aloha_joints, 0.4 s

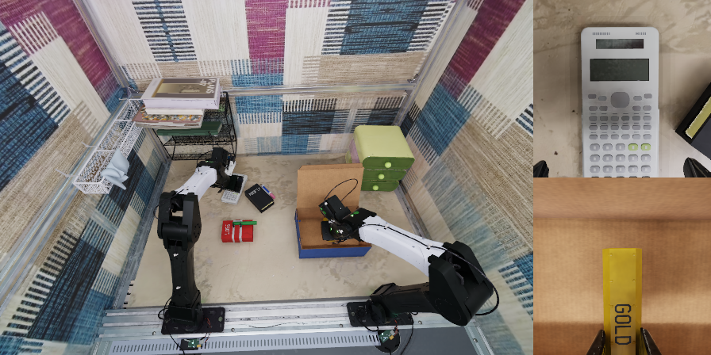R joints 31 79 48 -40 11 29, 262 -187 76, 35 0 -94, 1 -100 0, 26. L joints -9 124 101 -42 3 7, 506 214 71, 38 -11 -92, -28 -96 0, 94. Camera -109 46 883, 63 0 -78, -3 -100 -3
[-0.159, 2.162, 1.754, -0.738, 0.045, 0.114, 1.00, 0.544, 1.374, 0.833, -0.706, 0.189, 0.505, 0.28]

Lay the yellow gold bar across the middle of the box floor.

[-0.159, 2.162, 1.754, -0.738, 0.045, 0.114, 1.00, 0.548, 1.438, 0.706, -0.526, 0.214, 0.521, 0.00]
